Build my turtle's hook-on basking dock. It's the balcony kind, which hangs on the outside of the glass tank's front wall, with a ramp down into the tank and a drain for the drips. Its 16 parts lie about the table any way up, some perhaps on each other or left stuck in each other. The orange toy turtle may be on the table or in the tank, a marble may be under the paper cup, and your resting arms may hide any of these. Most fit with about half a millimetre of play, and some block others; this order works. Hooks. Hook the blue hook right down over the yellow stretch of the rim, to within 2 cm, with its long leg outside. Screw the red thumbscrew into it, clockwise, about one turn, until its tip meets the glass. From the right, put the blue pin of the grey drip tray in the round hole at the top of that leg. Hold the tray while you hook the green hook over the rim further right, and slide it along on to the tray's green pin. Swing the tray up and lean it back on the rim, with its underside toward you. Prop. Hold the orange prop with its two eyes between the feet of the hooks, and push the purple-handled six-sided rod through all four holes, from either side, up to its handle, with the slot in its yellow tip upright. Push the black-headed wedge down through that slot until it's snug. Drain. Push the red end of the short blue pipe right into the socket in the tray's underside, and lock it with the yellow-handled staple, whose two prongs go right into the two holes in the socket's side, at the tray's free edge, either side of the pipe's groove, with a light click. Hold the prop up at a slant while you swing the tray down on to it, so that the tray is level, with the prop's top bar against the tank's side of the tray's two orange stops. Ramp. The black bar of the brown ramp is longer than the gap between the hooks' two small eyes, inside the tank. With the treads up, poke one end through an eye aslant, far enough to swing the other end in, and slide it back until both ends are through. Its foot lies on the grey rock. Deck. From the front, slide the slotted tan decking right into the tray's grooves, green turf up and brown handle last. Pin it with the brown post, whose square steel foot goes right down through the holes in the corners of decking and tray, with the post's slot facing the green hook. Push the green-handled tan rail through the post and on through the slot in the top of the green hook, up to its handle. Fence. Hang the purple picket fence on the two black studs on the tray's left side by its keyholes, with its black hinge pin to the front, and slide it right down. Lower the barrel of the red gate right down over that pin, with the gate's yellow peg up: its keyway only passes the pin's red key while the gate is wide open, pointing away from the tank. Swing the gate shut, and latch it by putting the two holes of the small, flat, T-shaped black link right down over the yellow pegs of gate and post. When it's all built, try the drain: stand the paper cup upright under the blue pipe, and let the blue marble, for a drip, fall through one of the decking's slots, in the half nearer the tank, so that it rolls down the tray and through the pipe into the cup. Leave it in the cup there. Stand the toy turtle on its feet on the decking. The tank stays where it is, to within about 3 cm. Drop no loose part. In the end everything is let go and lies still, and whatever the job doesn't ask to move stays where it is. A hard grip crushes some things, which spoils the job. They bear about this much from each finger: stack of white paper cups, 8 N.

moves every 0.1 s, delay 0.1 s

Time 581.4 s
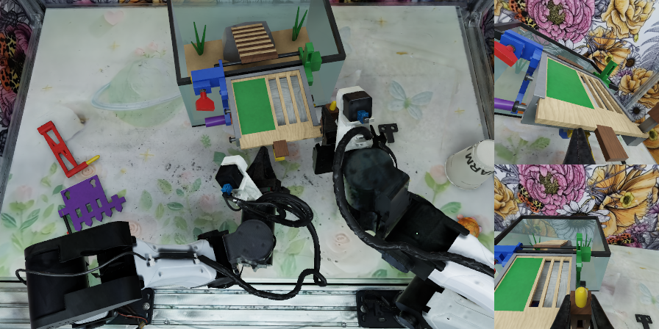C571 R529644319484525595598498517018 L503665310510499599586450491000

hold
R501501500
hold
R501501501
R501501501
R501502501
R500503500
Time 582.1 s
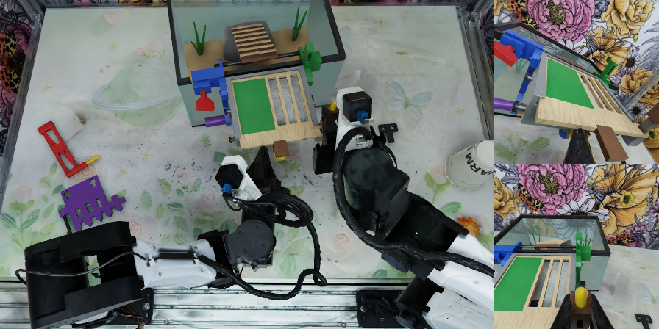C571 R529644319484525595598498517018 L503665310510499599586450491000

R501504500
R501505500
R501503500
hold
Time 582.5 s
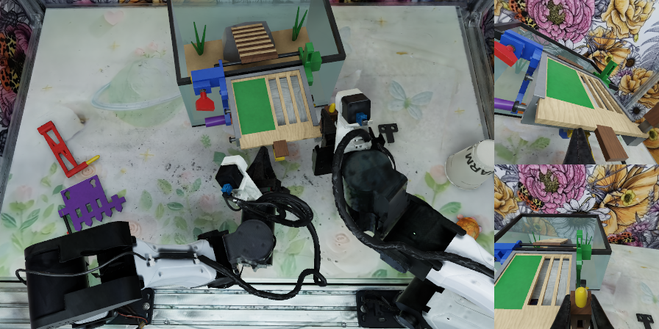C571 R529646319483525595598498518018 L503665310510499599586450491000

hold
hold
R501502501
R501505501
R501505500
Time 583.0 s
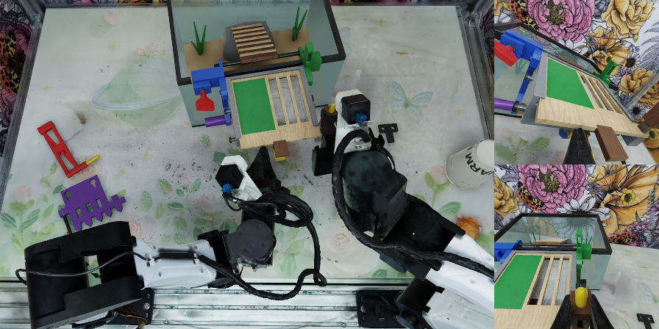C571 R529646319483525595598498518018 L503665310510499599586450491000

R501508500
R500511501
R500514501498501499490
R500516501
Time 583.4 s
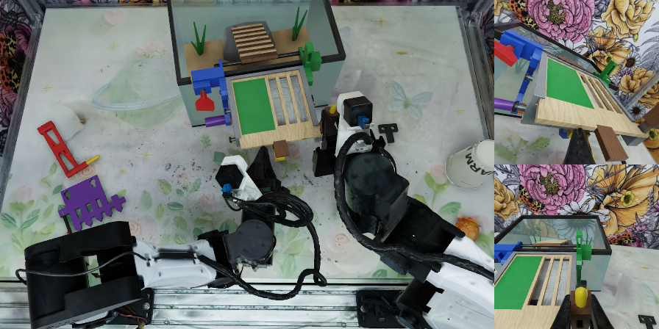C571 R530646319483523596598500518018 L503665310510499599586450491000

R500516501497501498490
R500516501497501498490
R499516501497501498490
R499516501496500497490
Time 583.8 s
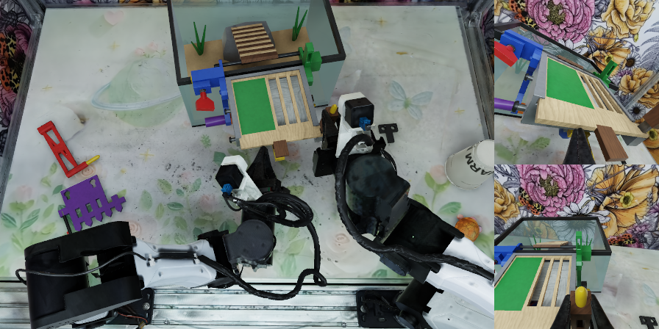C571 R530646319483522596599500517018 L503665310510499599586450491000

R499516501496500497490
R499516501496500497490
R499516501496500497490
R500514501496500498490
R500513501497500498490
R500513501497500498490
R500513501497500498490
R500512500497500498490
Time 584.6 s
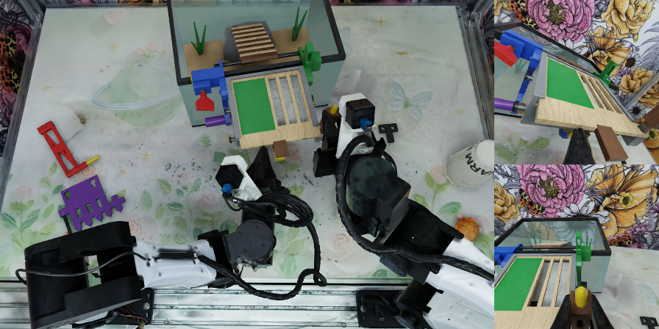C571 R530646319483521596599501517018 L503665310510499599586450491000

R500512500496500498490
R500512501496500497490
R500513501496500497490
R500512501496500497490
R500512500496500497490
R500512500497500498490
R500512500497500498490
R501504500
R501501499
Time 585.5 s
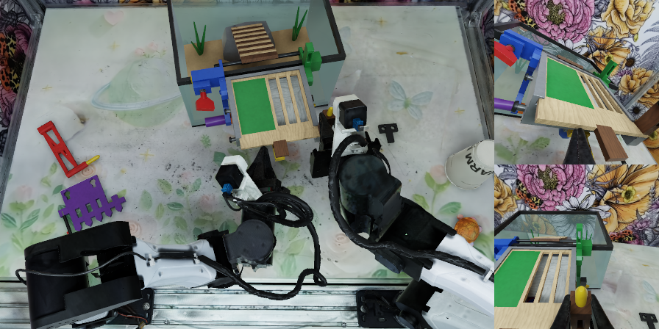C571 R529650320484524596599498517018 L503665310510499599586450491000

R501501499
hold
hold
hold
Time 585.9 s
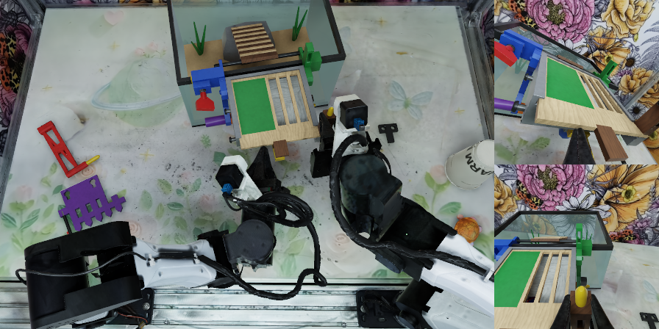C571 R529650320484525596599499517018 L503665310510499599586450491000

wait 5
R500499500
R500500500500500500524
R500500500500500500524
R500499500500500500520
R499491501502500503500
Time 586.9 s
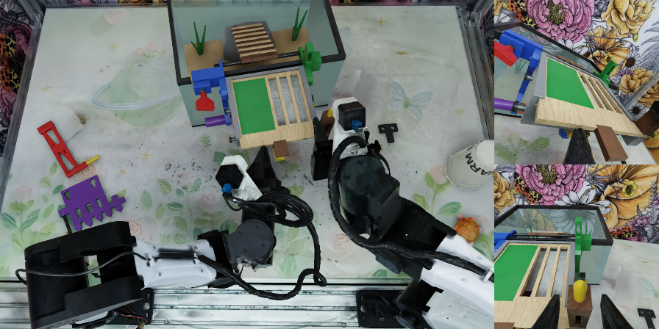C571 R530653319484528595598496517041 L503665310510499599586450491000

R498487502503500504500
R498487502504500504500
R499485495504500504500
R501484489503500504500
R502487490503501503500
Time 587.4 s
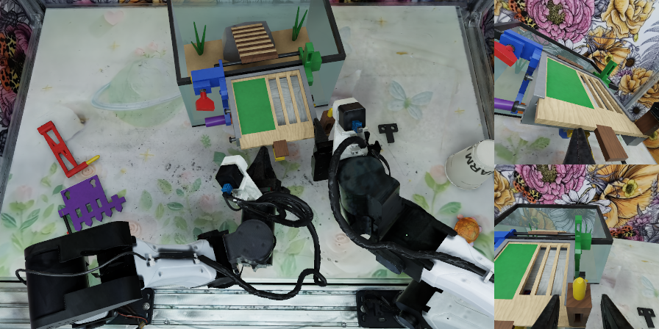C571 R530651318483526595598499518041 L503665310510499599586450491000

R503492488
R504497489
R505499488
R507499489
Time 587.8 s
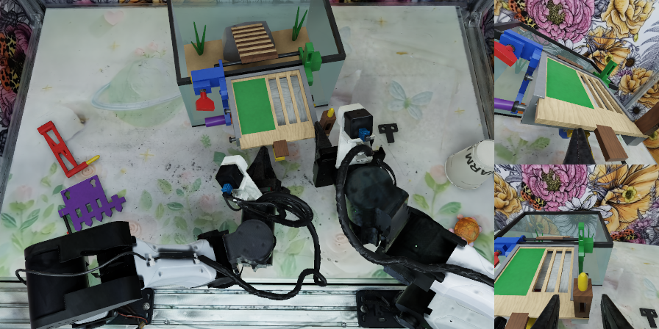C571 R530648314482524595598501519041 L503665310510499599586450491000

R507500490499502498500
R506501491499502498500
R505502491499502498500
R504502492499502498500
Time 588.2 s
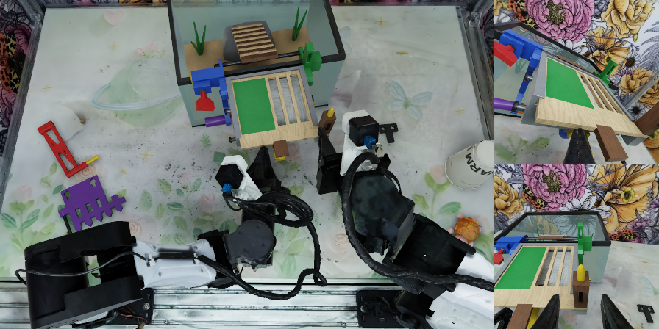C571 R531647312482524595598501519041 L503665310510499599586450491000

R504502495499503498500
R504502497499503498500
R504501499500503498500
R503500499
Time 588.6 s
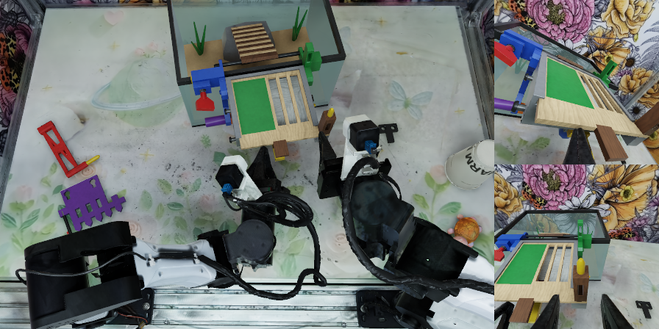C571 R531648310482525595598500518041 L503665310510499599586450491000

R503499499
R502500499
hold
hold
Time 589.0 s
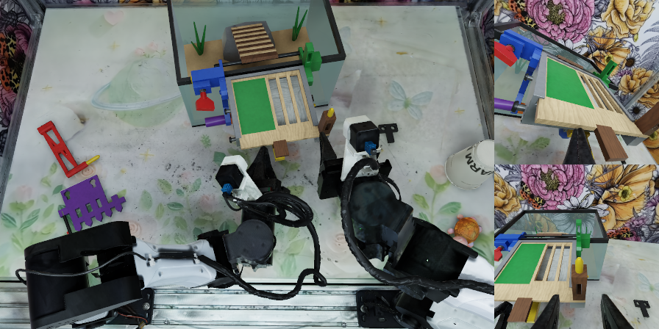C571 R531648310484525596599499517041 L503665310510499599586450491000

hold
hold
hold
hold
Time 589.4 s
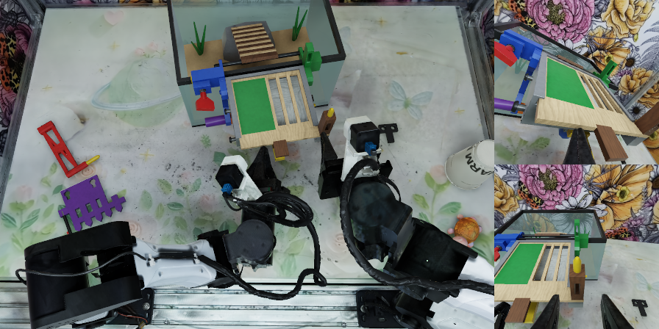C571 R532648310485524596599499516041 L503665310510499599586450491000

L500500494
L500500490
L499501488
L499501485
L499501483
L498502482
L499505481
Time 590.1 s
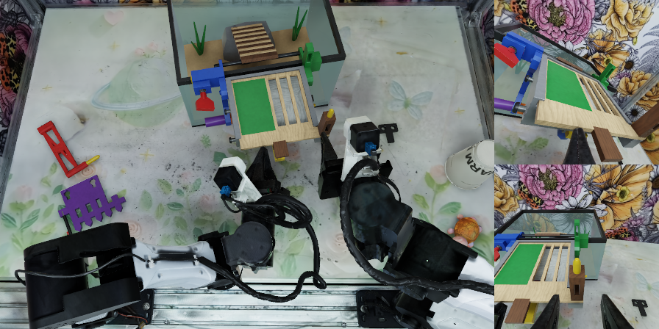C571 R532648310485524596599499516041 L503663308509498600584447491000

L499508482499501504500
L499510485499501504500
L498510488499501505500
L499509489499501505500
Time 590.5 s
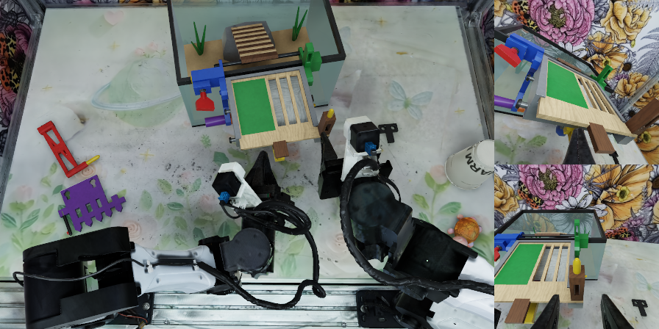C571 R532648310485524596599499516041 L503663307509498600584446491000

L499510489498501505500
L500510489498501505500
L500509491499501504500
L500506495
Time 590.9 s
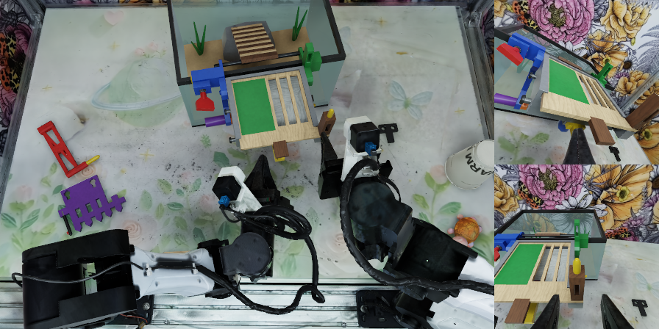C571 R532648310485524596599499516041 L503664304510499599585448491000

L499504498
L500502500
L501502500
hold
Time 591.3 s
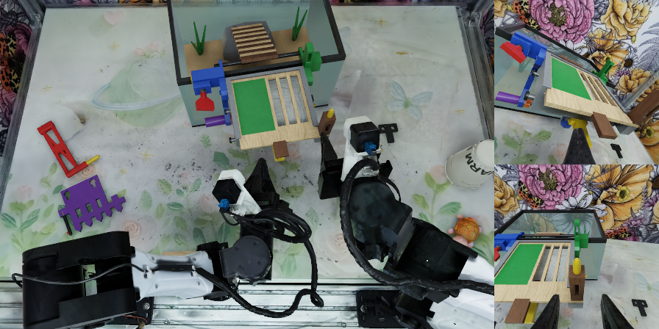C571 R532648310485524596599499516041 L502665304510499600586449491000

hold
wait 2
L501502500
L501502500
hold
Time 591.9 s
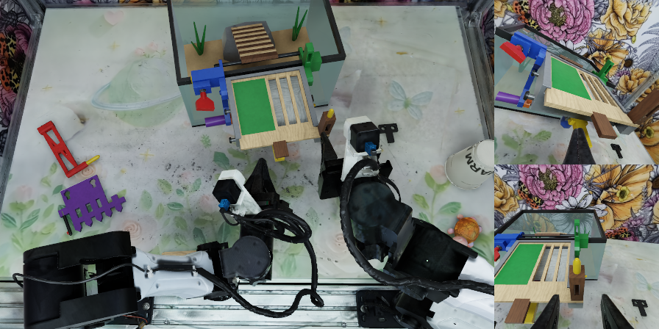C571 R532648310485524596599499516041 L503665304510499600586449491000

hold
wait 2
R495505496498496496508 L487492500
R491510492496493493508 L474485500
R487514489494490490500 L464476500
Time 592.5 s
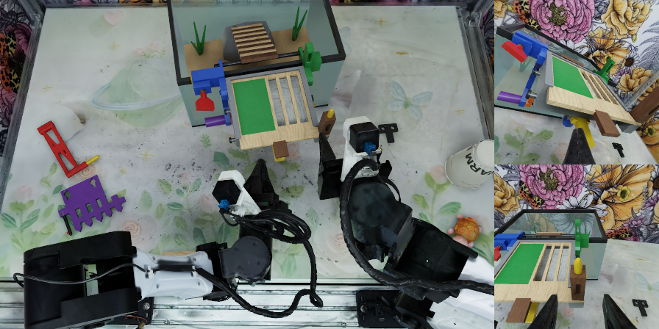C571 R530648309483526595598498519048 L500665303510500600587451491000

R486518488493489488507 L462469500
R487520488493488487507 L462471502500501500500
R487521487493488486500 L463477501499501503500
R487521486493488486508 L464478501498501506500
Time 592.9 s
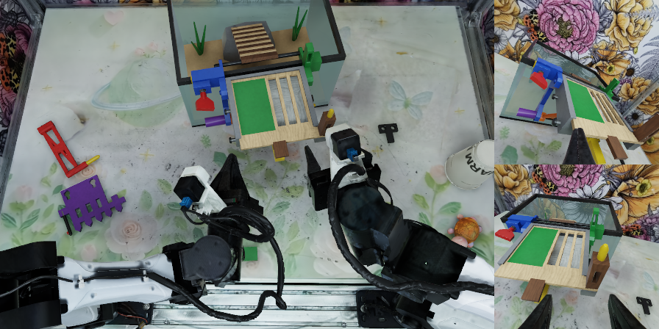C571 R526652306475534591595490530055 L486654303508498600585448492000

R486521486493488486508 L465479499498501508500
R487521486493488487500 L466481499497501511500
R487521486493488487507 L466483498496501514500
R487521486493487487507 L466484497495501518500
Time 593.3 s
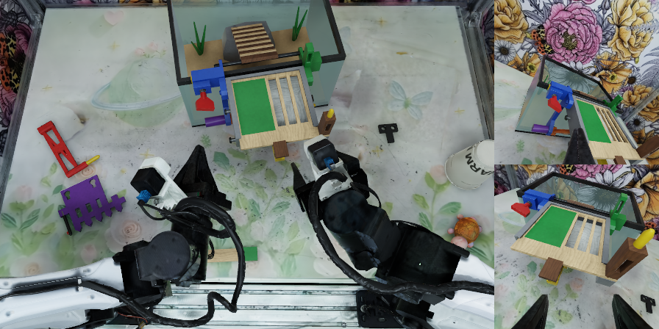C571 R521658302469543585589482542065 L474645303508499600586450493000

R487520486493487487500 L467483497495501519500
R487520486493487487500 L468478496494501520500
R487520485493487487500 L468477496493500521500
R487520485493487488500 L468478495492500521500
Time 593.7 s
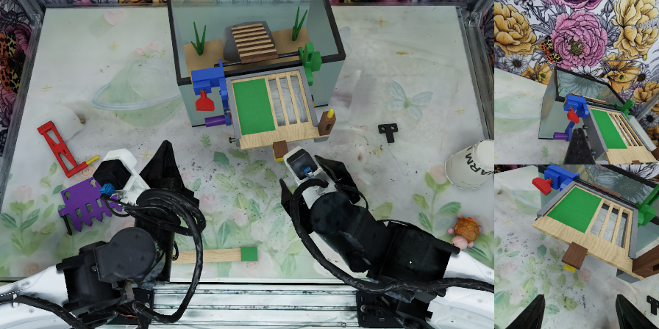C571 R516663298464553577580476554069 L463637302507503600592462495000

R488521485493487488500 L466480495491500521500
R488521485493487488500 L464480494490501520500
R488520484493487488500 L464482494490501520500
R487520484493487488500 L463481493489501518500
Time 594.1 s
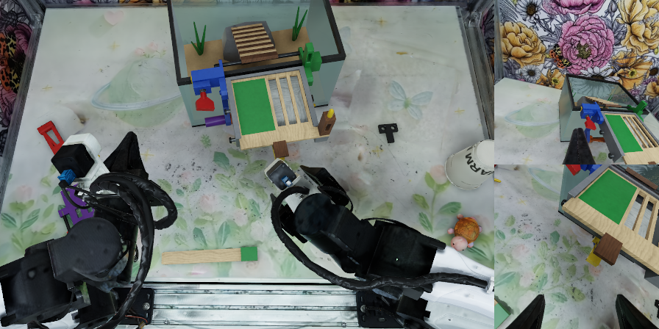C571 R512668294461562568570472566069 L452627301505509599597476497000

R487520484492487489500 L462481492489502516500
R488521484492487489500 L462480491489502514500
R489521484492486489500 L463480489489503512500
R488521483492486489500 L464480489488504511500
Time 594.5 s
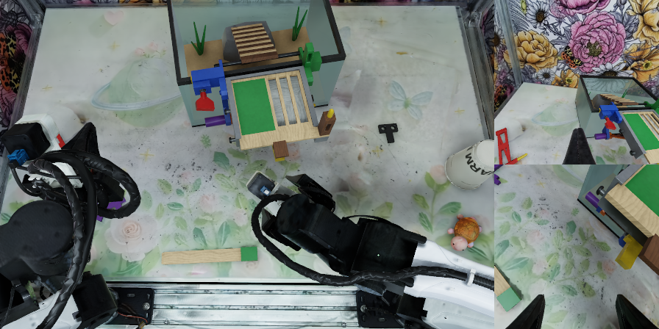C571 R507673290460571558559471576069 L440618300501518598599488501000

R488521483492486489500 L466480489488504510500
R488521482492486489500 L469480489488505508500
R489521482492486489500 L475482489488508507500
R489521482491486489500 L478481489488510506500
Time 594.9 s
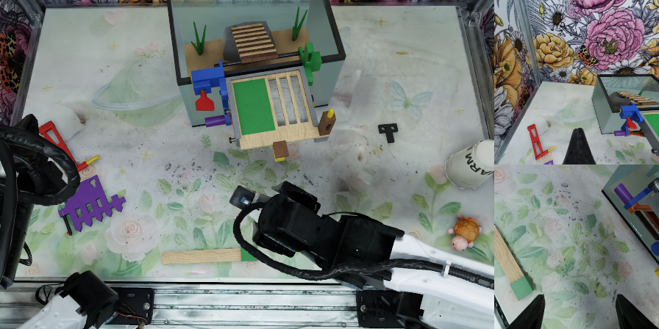C571 R502679286460579547545473585069 L424609299492527596599496509000

R487524480490484488500 L495489490492514504500
R485527477488482487500 L515496493495518502500
R483530474487480486500 L528503496497520500500
R483531472486480485500 L519499496499513499500
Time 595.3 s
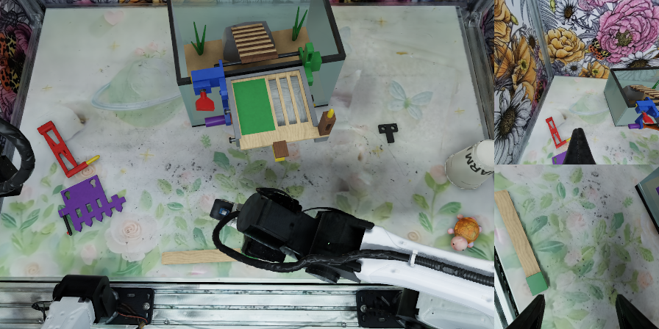C571 R495685281462587532529478593069 L420607297496534594600501504000

R485529473486481486500 L510496496501507499500
R489526475487483487500 L506493496502504499500
R494523477488485489500 L502492496503501499500
R500516483491489492500 L500493497
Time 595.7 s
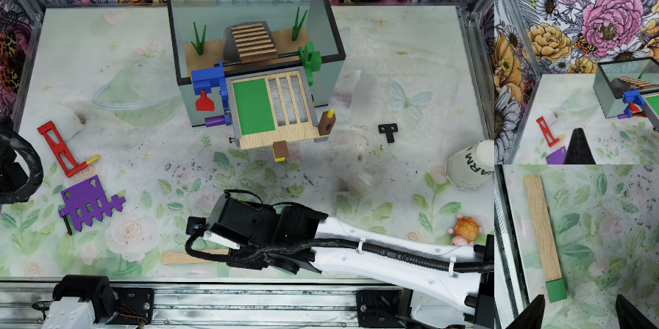C571 R488692276468593516511487598069 L423607297503535594600500497000

R502514484492491493500 L499496498
R502513486493492493500 L498497498
R501514487493493493500 L498497498
R502514487493493493500 L498497499
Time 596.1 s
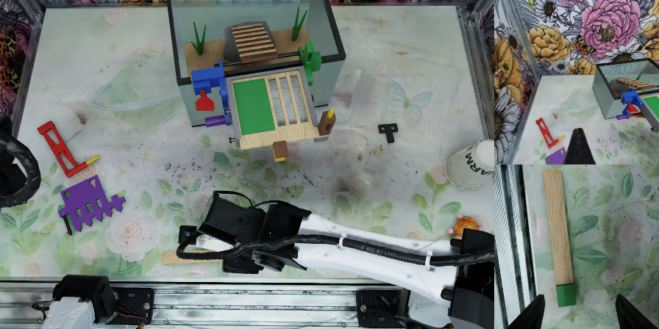C571 R486695273470595509504492600069 L423607296503534594600500497000

R503514488493494493500 L498498500
R503512488494494493500 L498498500
R503512488494494493500 L499498500
R504512489494494494500 L499498500
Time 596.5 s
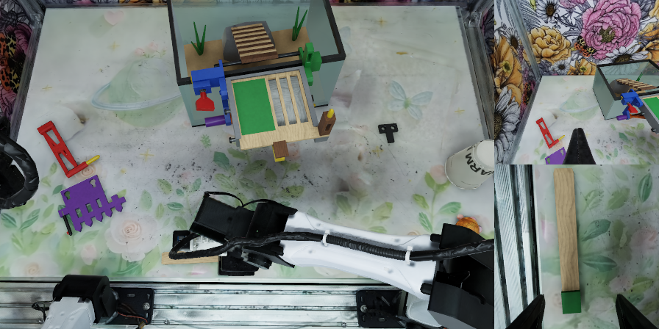C571 R484697271473596504499495600069 L423606296502534594600500498000

R507510491495496494500
R508508493496497495500
R509507494497498496500
R508507494497498496500
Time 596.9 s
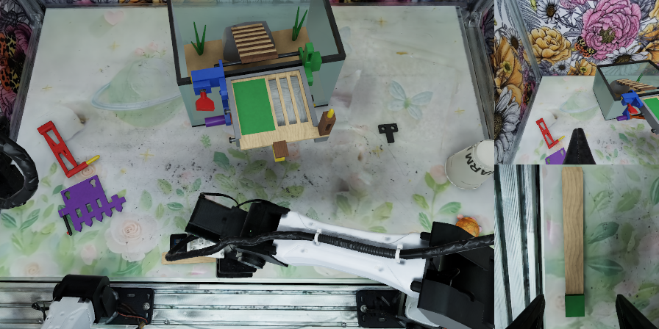C571 R484698271474596502497497600069 L423606296502534594600500498000

R508507494497499496500
R508507495497499496500
R507506496498499497500
R505504498
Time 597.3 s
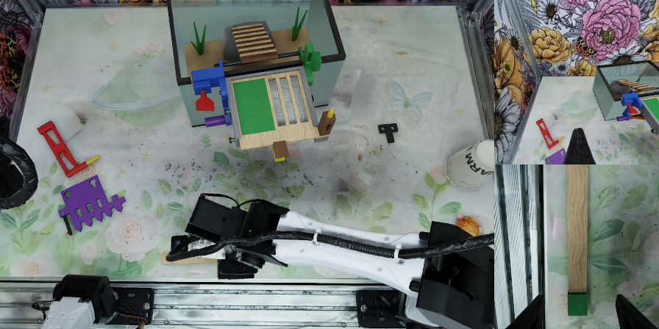C571 R485698269476597500496499600069 L423606296502533594600500498000

R504503499
R503503500
R503503500
R502502500
